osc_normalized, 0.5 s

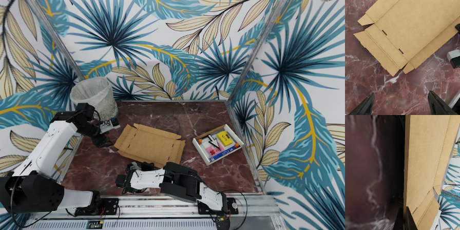R 199 46 23, 73 -24 -64, 61 -19 77, 3. L 290 267 183, 17 -29 -94, -86 -51 0, 75. Camera -38 -64 798, 62 -1 -78, -1 -100 1

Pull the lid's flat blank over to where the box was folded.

[-0.107, 0.033, -0.006, -0.002, 0.006, -0.027, 1.00, 0.000, 0.000, 0.000, 0.000, 0.000, 0.000, -0.58]
